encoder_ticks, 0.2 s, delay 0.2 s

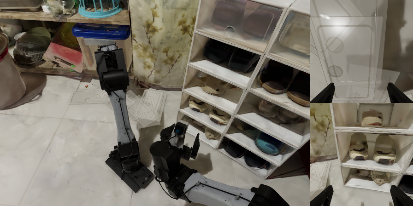R joints 88 125 82 26 72 15, 182 193 178, 96 25 -9, 25 -97 2, 90. L joints 57 120 94 -62 0 -35, 223 648 55, 2 2 -100, 100 2 2, 83. Camera -196 5 786, 50 45 -74, 67 -74 0
3048,3472,2978,2343,2872,2222,90,2694,3411,3114,1338,2053,1654,83

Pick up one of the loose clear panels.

3048,3472,2978,2343,2872,2222,90,2696,3440,3079,1389,2056,1650,78
